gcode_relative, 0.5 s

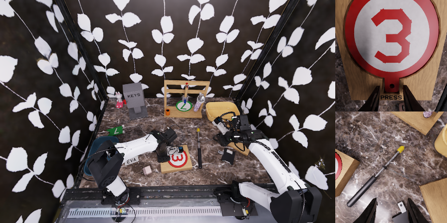R 268 -228 171, 47 32 -82, 57 -82 0, 43. L 190 74 63, 3 -15 -99, -99 -13 -1, 36. Camera -131 74 873, 64 -2 -77, -1 -100 1

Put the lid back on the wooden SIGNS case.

T1 G91 G1 X34.8 Y-104.9 Z-47.8 A-7.9 B14.0 C-15.3 S49.6
T2 G91 G1 X19.6 Y29.9 Z52.8 A-6.1 B-3.2 C9.9 S35.9
